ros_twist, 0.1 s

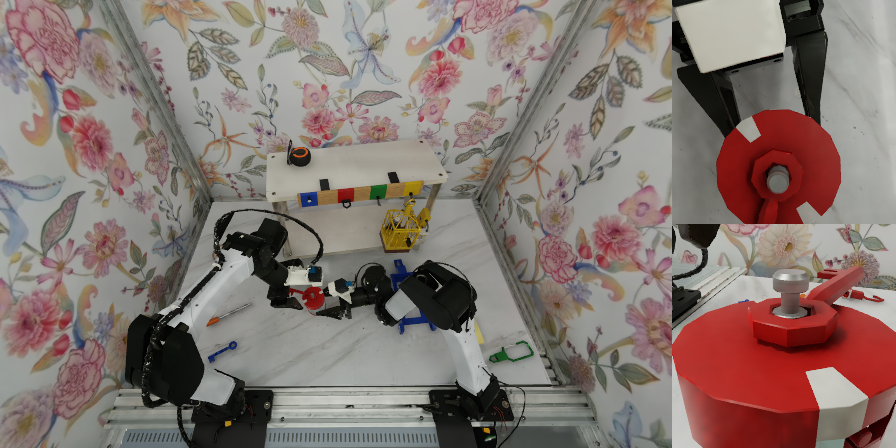R 246 89 79, -15 99 -8, 99 15 4, 51. L 243 132 163, -3 -50 -87, -99 10 -2, 81. Camera -110 31 878, 64 1 -77, 0 -100 -1

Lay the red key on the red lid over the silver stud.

right_twist: {linear: {x: 0.000, y: 0.000, z: 0.000}, angular: {x: 0.00, y: 0.00, z: 0.00}}
right_gripper: {position: 0.011}
left_twist: {linear: {x: -0.004, y: -0.001, z: 0.006}, angular: {x: -0.07, y: 0.02, z: 0.06}}
left_gripper: {position: 0.082}
